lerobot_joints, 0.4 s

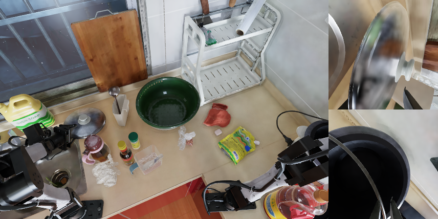R joints -73 108 128 -83 0 -50, 121 -713 289, 13 -45 -89, -41 -84 36, 11. L joints 29 88 33 3 40 -54, 336 371 51, 73 -33 -60, 57 -20 80, 55. Camera -112 -47 875, 55 -2 -83, -5 -100 -1
{"right_j1.pos": -73.4, "right_j2.pos": 107.8, "right_j3.pos": 127.6, "right_j4.pos": -82.6, "right_j5.pos": 0.5, "right_j6.pos": -50.3, "right_grip.pos": 12, "left_j1.pos": 29.1, "left_j2.pos": 88.0, "left_j3.pos": 32.8, "left_j4.pos": 2.8, "left_j5.pos": 40.2, "left_j6.pos": -53.6, "left_grip.pos": 60}

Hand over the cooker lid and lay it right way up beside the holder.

{"right_j1.pos": -73.4, "right_j2.pos": 107.5, "right_j3.pos": 127.6, "right_j4.pos": -82.4, "right_j5.pos": 0.4, "right_j6.pos": -50.3, "right_grip.pos": 11, "left_j1.pos": 26.7, "left_j2.pos": 86.9, "left_j3.pos": 40.8, "left_j4.pos": -17.2, "left_j5.pos": 29.0, "left_j6.pos": -47.5, "left_grip.pos": 60}
